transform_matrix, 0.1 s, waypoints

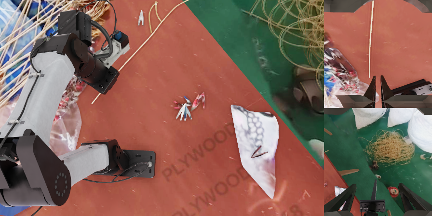R 276 -357 327, 51 -1 -86, -1 -100 0, 92. L 210 330 80, 2 1 -100, -55 -83 -2, 12. Camera 2 -4 844, 17 23 -96, 5 -97 -23
right matrix: 0.860 -0.011 0.511 0.276 -0.009 -1.000 -0.007 -0.357 0.511 0.002 -0.860 0.327; gripper: 0.092
left matrix: 0.834 -0.552 0.023 0.210 -0.552 -0.834 0.009 0.330 0.015 -0.021 -1.000 0.080; gripper: 0.012

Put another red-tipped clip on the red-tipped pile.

right matrix: 0.859 -0.012 0.512 0.276 -0.009 -1.000 -0.007 -0.357 0.512 0.001 -0.859 0.327
left matrix: 0.940 -0.341 0.016 0.203 -0.341 -0.940 -0.010 0.276 0.018 0.004 -1.000 0.080; gripper: 0.011
